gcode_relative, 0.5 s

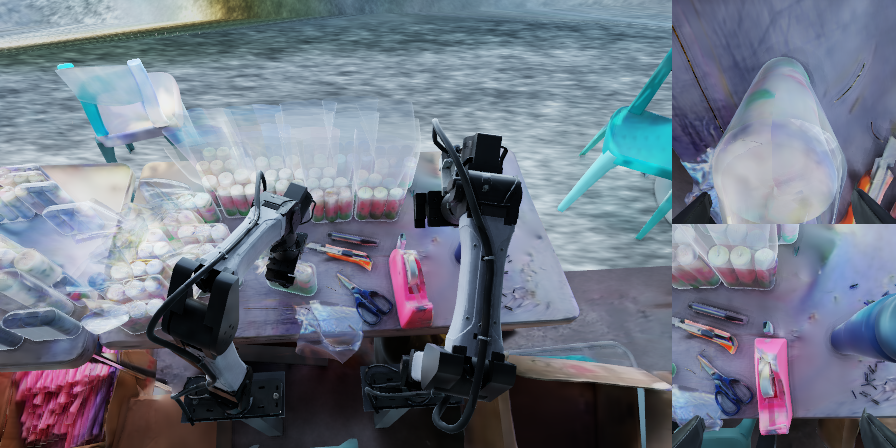R 270 -249 305, 47 -1 -88, -2 -100 0, 92. L 272 73 94, -1 0 -100, 96 -27 -1, 84. Camera -150 -14 953, 53 -3 -85, -6 -100 0

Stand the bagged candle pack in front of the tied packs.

T2 G91 G1 X0.2 Y-0.7 Z-0.1 A-0.2 B0.0 C0.0 S79.0
